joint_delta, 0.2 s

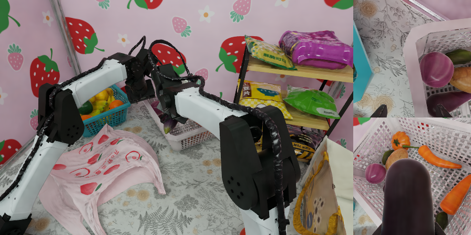R joints 39 115 99 -31 25 50, 464 -15 175, 75 7 -66, -20 -92 -33, 44. L joints -20 143 144 -64 -18 -47, 563 154 126, 51 13 -85, 48 -87 15, 50. Camera -106 -143 615, 75 18 -63, 23 -97 0

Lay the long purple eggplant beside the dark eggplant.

R510409395521526518489 L488468493507504579499
